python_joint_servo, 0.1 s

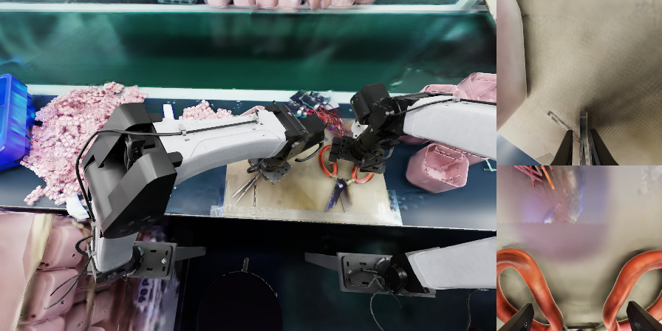R joints 12 100 57 -48 0 26, 276 -250 20, -1 0 -100, -25 -97 0, 86. L joints -56 127 96 -63 -10 -15, 251 -11 21, 12 15 -98, -66 -73 -19, 17. Camera 48 3 565, 36 5 -93, 5 -100 -3
right.servo_j([0.215, 1.739, 0.988, -0.830, 0.004, 0.461])
right.gripper.move(0.086)
left.servo_j([-0.982, 2.221, 1.680, -1.092, -0.178, -0.257])
left.gripper.move(0.017)

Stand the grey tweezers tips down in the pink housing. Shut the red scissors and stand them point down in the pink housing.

right.servo_j([0.216, 1.736, 0.963, -0.810, 0.006, 0.447])
right.gripper.move(0.085)
left.servo_j([-0.979, 2.239, 1.675, -1.073, -0.179, -0.255])
